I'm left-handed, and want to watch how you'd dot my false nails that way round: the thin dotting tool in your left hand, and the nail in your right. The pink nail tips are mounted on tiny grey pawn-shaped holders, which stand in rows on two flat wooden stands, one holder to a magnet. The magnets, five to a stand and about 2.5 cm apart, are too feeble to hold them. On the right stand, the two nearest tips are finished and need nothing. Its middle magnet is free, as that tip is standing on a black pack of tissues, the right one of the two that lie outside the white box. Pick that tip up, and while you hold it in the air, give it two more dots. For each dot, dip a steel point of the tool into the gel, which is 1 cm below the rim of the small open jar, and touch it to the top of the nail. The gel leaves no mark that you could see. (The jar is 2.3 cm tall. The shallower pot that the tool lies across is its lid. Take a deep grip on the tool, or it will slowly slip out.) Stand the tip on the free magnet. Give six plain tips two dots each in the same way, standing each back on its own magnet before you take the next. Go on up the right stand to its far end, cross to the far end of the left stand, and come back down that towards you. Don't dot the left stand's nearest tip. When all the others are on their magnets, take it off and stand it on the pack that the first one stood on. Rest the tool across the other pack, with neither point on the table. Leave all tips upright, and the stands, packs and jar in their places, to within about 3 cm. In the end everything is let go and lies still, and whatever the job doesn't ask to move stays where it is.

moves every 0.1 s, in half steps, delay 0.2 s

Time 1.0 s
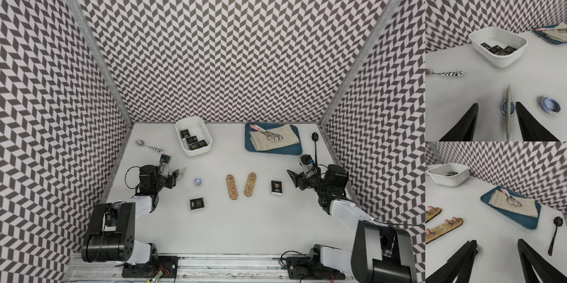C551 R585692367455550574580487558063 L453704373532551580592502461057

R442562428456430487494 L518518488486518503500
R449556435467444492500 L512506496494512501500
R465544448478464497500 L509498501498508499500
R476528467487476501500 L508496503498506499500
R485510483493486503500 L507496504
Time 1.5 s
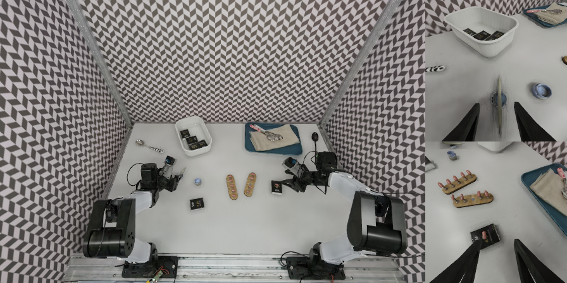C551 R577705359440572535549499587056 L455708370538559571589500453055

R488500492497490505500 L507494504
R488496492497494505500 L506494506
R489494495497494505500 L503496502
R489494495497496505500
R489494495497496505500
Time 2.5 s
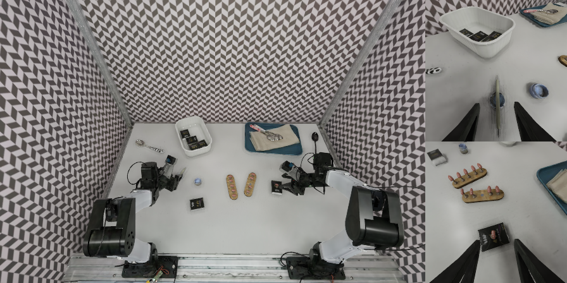C551 R576706358437572530544502590056 L456708371540559570587499451055

hold
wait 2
R499500502503496499493 L498506499503500499492
R497500501506490499493 L496514495504500501492
R493502500509482497482 L494526491507498500482
R488502499512474496485 L492540483509498501485
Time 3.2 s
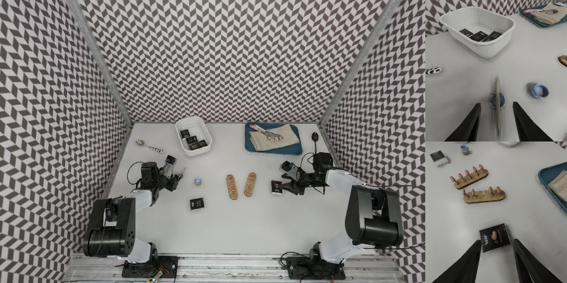C551 R575706358436571529543501590049 L456708371540559570587499451048

R488502499512476496487 L494538479507498500487
R492502497510480499495 L496526488509498501494
R496502495506488499500 L498510496509500501500
R498502496503492499500 L499510497506500499500
L500516493
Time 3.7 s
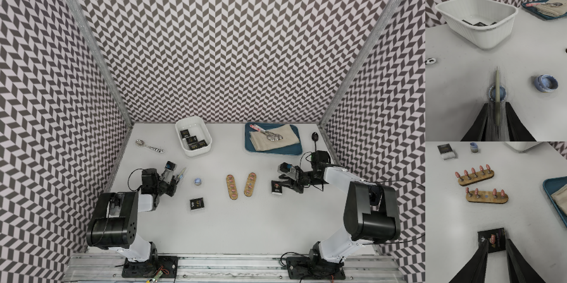C551 R573706358434571526531494595030 L455715369539558572588500452028

L501520488497500501500
L500520486
L499516487496500499500
L501516488
L501514488
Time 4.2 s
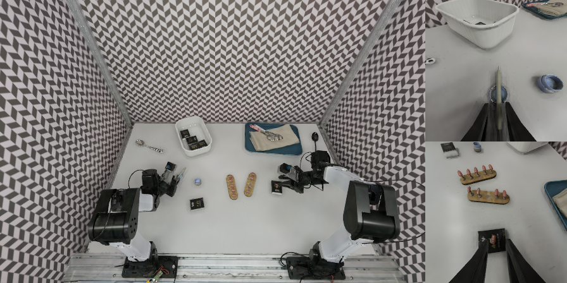C551 R573706358434571525529493596030 L455717369539558572588500452028

L501512488
L501510488
L501508488
L502508489
L500506493
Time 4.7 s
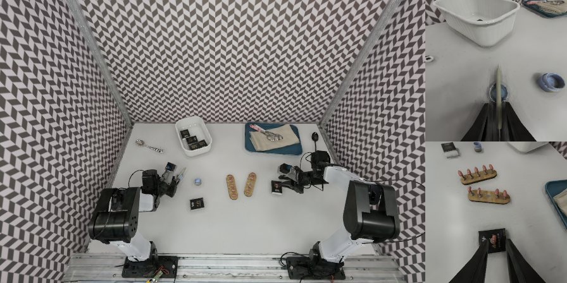C551 R573706358434571525529493596030 L455718368539559571588500452028

hold
hold
hold
hold
R501504498 L500500500500500500472
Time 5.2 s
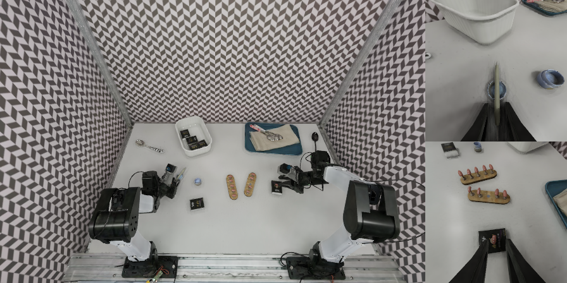C551 R573706358434571525529493596030 L455718367539559571588499452028

R499510497497500501500 L500500500500500500472
R501518496494500501500 L500500500500500500491
R501524496492502502500 L500500500500500500493
R499524497492500502500 L500500500500500500493
R501524498 L500500500500500500493
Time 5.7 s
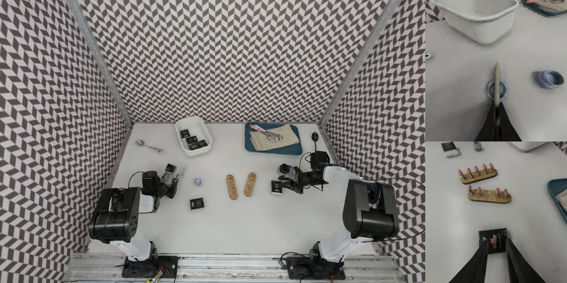C551 R573708358433571523529496596030 L455718367539559571588499452008

R501520498497500501500 L500494500
R502518501497500501500 L500488500
R502514501 L500476500
R502516501497502501500 L500466500
R502510501 L501444503
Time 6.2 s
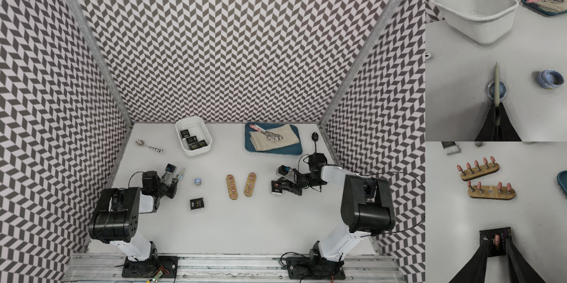C551 R573712357433571519529501596030 L455718367539559571588499452008

R502506501 L501430506
R502506501 L506418502491494496493
R501506498 L514416493477490492493
R501506498 L527432477452480482493
R502504497 L539452463431470474493
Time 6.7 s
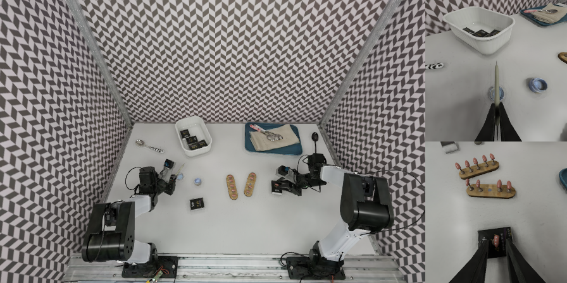C551 R573713357433571520529501596030 L455705368539558572588499453008

R501504496 L546470449407460467493
R501504496 L548476438391450461493
R499504497 L545474439382446460493
L545480436375444460493
L541486434377446462493
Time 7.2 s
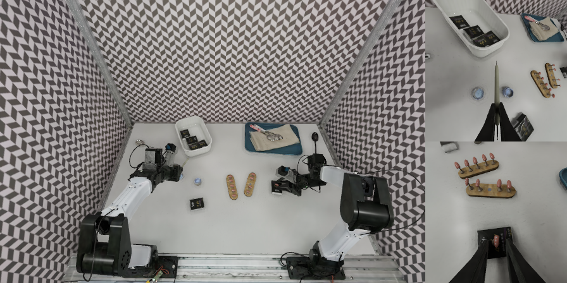C551 R573713357433571520529501596030 L466691367543576550590464477008

L543482432380448461493
L538480436392454464493
L536476442404460468493
L527484448421466474493
L525492454433474477493
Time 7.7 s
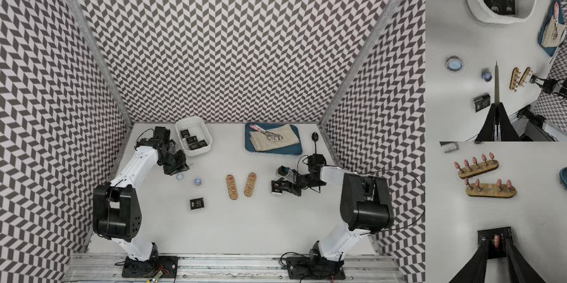C551 R573714357433571520529501596030 L473688364553584511578446531008

L515498462452480485493
L509502472465486491493
L504496479479492496493
L502494482484494499493
L502492482487496498493
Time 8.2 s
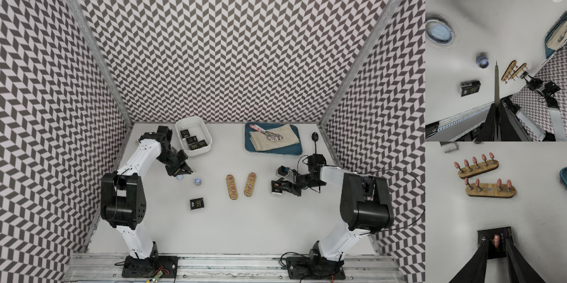C551 R573714357433571520529501596030 L476690361560580498569449551008

L499492483487496498493
L499492483488496499493
L499494483487496501493
L500494486490498501493
L501494491493498500493
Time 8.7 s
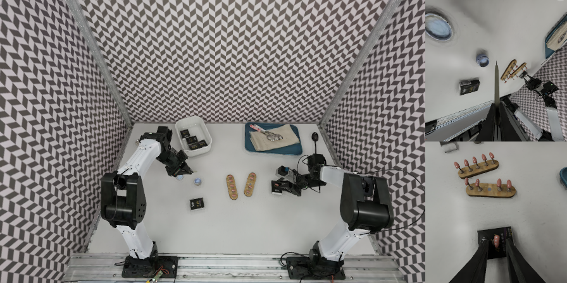C551 R573714357433571520529501596030 L476690360561579496568450553008

L501494496
hold
hold
hold
hold
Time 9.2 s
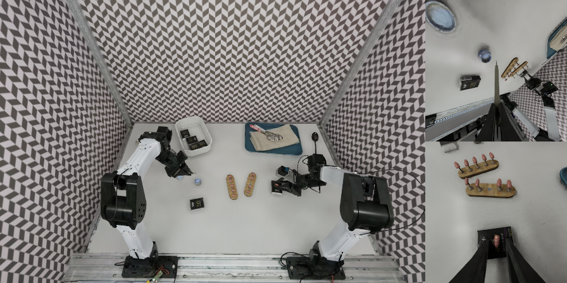C551 R573714357433571520529501596030 L476689359561579494568452556008

hold
R501500498500498500495
R501500498500498500495
R500498500500498500494
R498498499500498500494
R500496500500498500494
R502496501500500500494
